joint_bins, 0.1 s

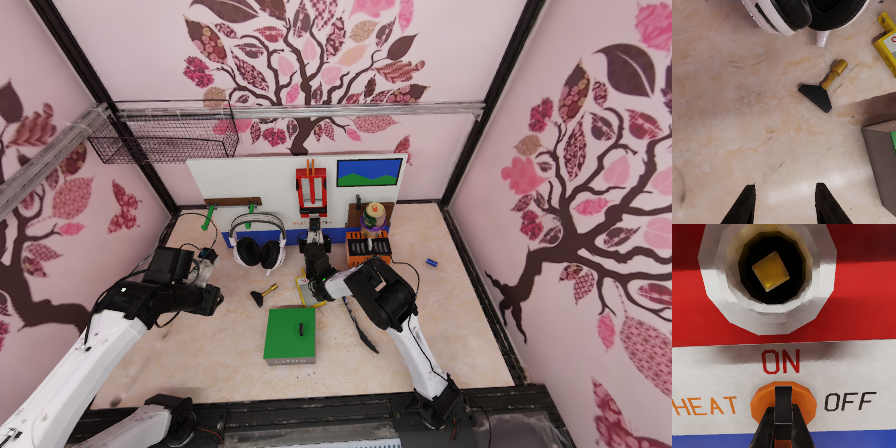R joints 39 133 75 59 38 2, 522 -19 128, 100 1 0, 1 -100 -4, 9. L joints -11 64 58 -56 2 3, 259 244 172, 45 -12 -88, -26 -97 0, 38. Camera -73 -51 817, 66 -4 -75, -5 -100 1

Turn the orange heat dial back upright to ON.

128 128 128 129 128 128 9 128 128 128 128 128 128 107
